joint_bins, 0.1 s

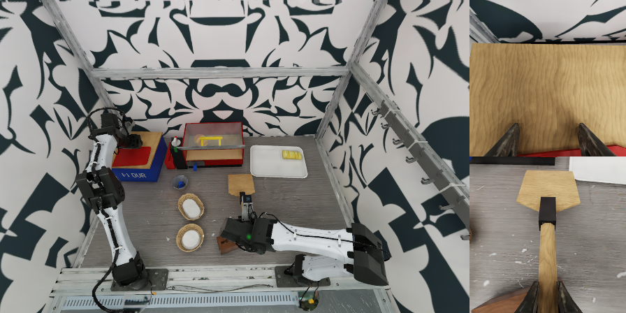R joints 72 71 49 -47 39 62, 179 -96 131, 68 5 -73, 6 -100 -2, 19. L joints 17 134 129 -50 12 15, 575 439 144, 59 -3 -81, -4 -100 1, 59. Camera -120 -47 884, 63 -1 -78, -2 -100 0

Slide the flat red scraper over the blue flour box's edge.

132 140 136 130 132 132 0 128 128 128 128 128 128 166
